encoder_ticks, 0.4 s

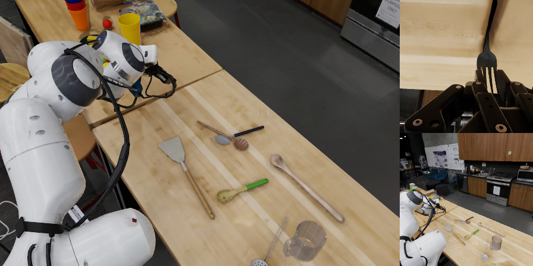R joints 74 62 -40 -81 -12 151 78, 631 508 62, 64 -16 -75, 20 98 -4, 24. Camera -12 -292 919, 46 47 -75, 71 -71 0
2895,2758,1589,1130,1909,3768,2933,24

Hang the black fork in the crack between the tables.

2875,2771,1607,1138,1922,3796,2934,0
